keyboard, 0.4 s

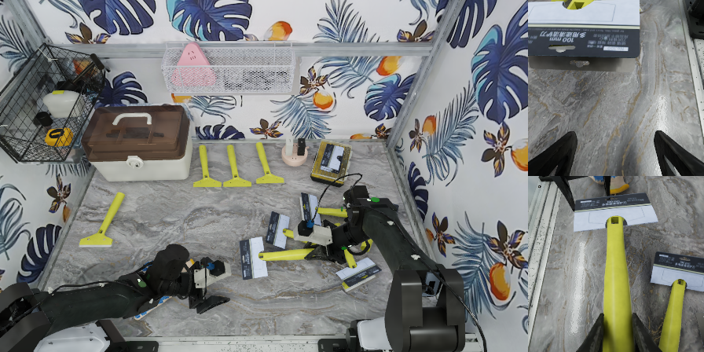R 120 761 349, -68 73 -3, 0 4 100, 27. L -108 832 287, 79 59 18, 23 -1 -97, 77. Camera 883, 0 78 63, 100 0 0

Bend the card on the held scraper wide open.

R> d8 f34 s23 l1 x27
